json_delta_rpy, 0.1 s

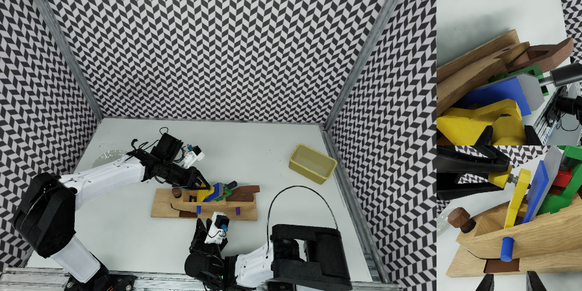R 180 1 88, 93 27 -24, 13 -87 -47, 29. L 282 6 139, 1 -75 -66, -34 -62 70, 26. Camera -110 -51 817, 65 2 -76, 4 -100 1

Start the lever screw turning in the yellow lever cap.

{"right": {"grip": 0.31}, "left": {"position": {"x": -0.2, "y": -0.2, "z": -0.3}, "rotation": {"roll": 0.7, "pitch": -8.2, "yaw": -7.4}, "grip": 0.00}}
